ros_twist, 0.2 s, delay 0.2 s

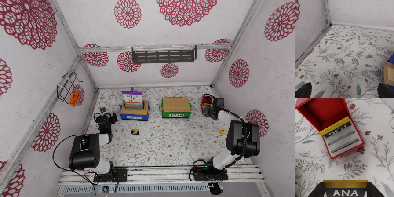R 403 -405 68, 56 -15 -81, -55 -80 -24, 57. L 387 375 99, 91 25 -34, 27 -96 -1, 92. Camera -115 52 888, 64 1 -77, -2 -100 -3

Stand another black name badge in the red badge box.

right_twist: {linear: {x: 0.093, y: -0.044, z: 0.037}, angular: {x: -0.58, y: -1.09, z: 0.41}}
right_gripper: {position: 0.051}
left_twist: {linear: {x: 0.000, y: 0.000, z: 0.000}, angular: {x: 0.00, y: 0.00, z: 0.00}}
left_gripper: {position: 0.092}
